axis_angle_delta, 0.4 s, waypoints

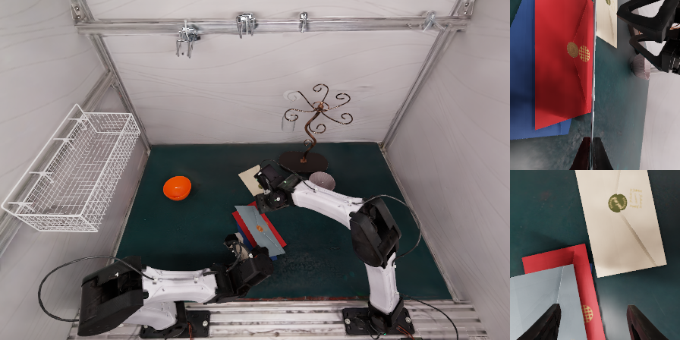R 371 17 83, 38 20 -90, 31 -95 -8, 62. L 191 34 85, 72 -40 -56, 30 -55 78, 2. Camera -122 63 883, 64 0 -77, -1 -100 -1

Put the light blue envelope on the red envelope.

right position: 7.0 0.8 -3.5; rotation: -0.33 -0.58 0.75 15.6; gripper: 6.3
left position: 0.4 1.0 -0.1; rotation: 0.12 -0.49 0.86 3.1; gripper: 0.0
